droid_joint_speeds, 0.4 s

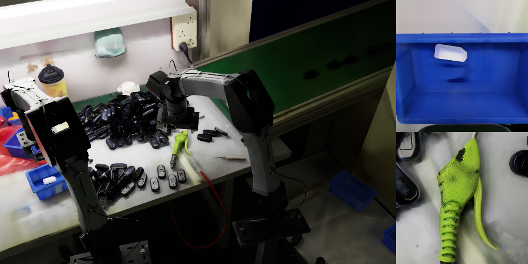R joints 34 108 90 -58 14 51, 360 -37 110, 31 -8 -95, -32 -95 -2, 85. L joints 26 104 91 -73 1 5, 317 379 136, 7 1 -100, 34 -94 1, 56. Camera -576 127 935, 73 -18 -66, -24 -97 0

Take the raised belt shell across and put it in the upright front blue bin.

[-0.01, 0.00, 0.00, 0.01, -0.02, 0.00, 0.07, -0.01, -0.01, -0.01, 0.01, -0.01, 0.00, 0.44]
